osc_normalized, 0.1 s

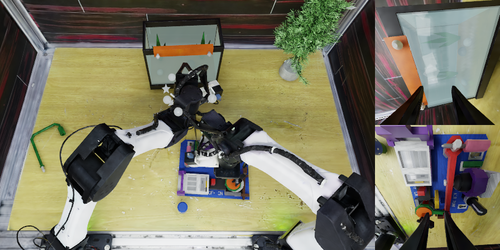R 217 -120 91, 1 0 -100, 100 -5 1, 28. L 510 -3 156, 99 4 -15, -15 10 -98, 50. Camera 4 -5 857, 42 -1 -91, 0 -100 1

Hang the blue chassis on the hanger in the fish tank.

[0.000, 0.000, 0.000, 0.000, 0.000, 0.000, 0.40, -0.001, -0.003, -0.005, 0.007, 0.005, -0.006, -0.11]
